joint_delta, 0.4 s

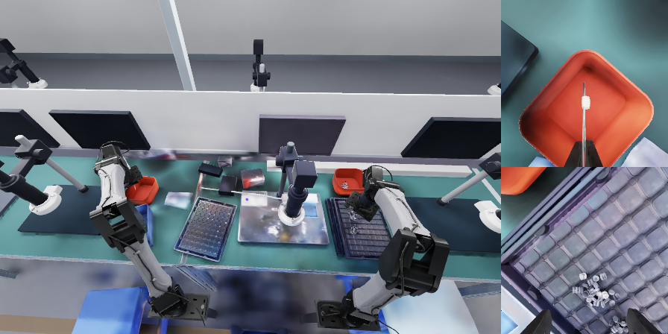R joints -12 101 79 -57 5 27, 355 -389 107, 17 -12 -98, -64 -77 -2, 61. L joints 33 128 122 -58 -1 -4, 447 596 134, 33 25 -91, 60 -80 0, 4. Camera -44 27 890, 62 4 -78, 5 -100 -1

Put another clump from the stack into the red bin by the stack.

R495404406438521708501 L500500500500500500496
